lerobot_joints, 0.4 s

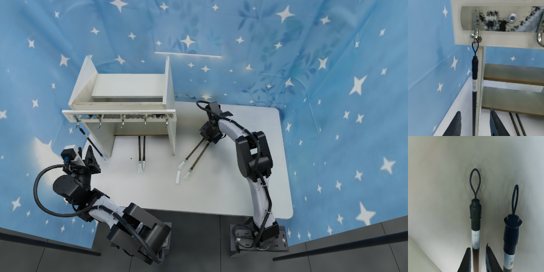R joints 22 131 100 -41 -12 58, 456 -3 18, 20 31 -93, -52 -77 -37, 15. L joints 63 60 21 37 52 0, 251 435 243, 98 20 -1, 21 -98 1, 30. Camera -117 10 947, 53 0 -85, 3 -100 2
{"right_j1.pos": 22.3, "right_j2.pos": 131.4, "right_j3.pos": 100.1, "right_j4.pos": -41.4, "right_j5.pos": -11.6, "right_j6.pos": 58.5, "right_grip.pos": 16, "left_j1.pos": 63.1, "left_j2.pos": 59.9, "left_j3.pos": 21.4, "left_j4.pos": 37.1, "left_j5.pos": 51.7, "left_j6.pos": 0.2, "left_grip.pos": 32}

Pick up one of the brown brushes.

{"right_j1.pos": 22.2, "right_j2.pos": 130.1, "right_j3.pos": 99.9, "right_j4.pos": -41.1, "right_j5.pos": -11.6, "right_j6.pos": 58.4, "right_grip.pos": 15, "left_j1.pos": 63.1, "left_j2.pos": 59.9, "left_j3.pos": 21.4, "left_j4.pos": 37.1, "left_j5.pos": 51.7, "left_j6.pos": 0.2, "left_grip.pos": 33}
